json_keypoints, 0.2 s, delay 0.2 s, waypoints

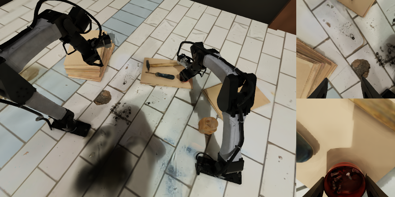R 469 -148 32, 18 22 -96, 80 -60 1, 63. L 307 300 203, 23 -27 -94, -75 -66 1, 51. Camera -95 -56 721, 45 11 -88, 27 -96 2
{"right": {"points": [447.6, -174.5, 147.1, 435.9, -123.4, 31.4, 502.5, -173.4, 32.6]}, "left": {"points": [280.1, 332.6, 315.3, 280.3, 276.8, 203.2, 334.0, 323.8, 202.6]}}

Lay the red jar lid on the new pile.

{"right": {"points": [447.2, -173.9, 138.6, 437.4, -123.5, 23.7, 498.8, -168.3, 24.0]}, "left": {"points": [280.5, 332.0, 315.3, 280.2, 275.7, 203.3, 334.5, 323.4, 202.5]}}
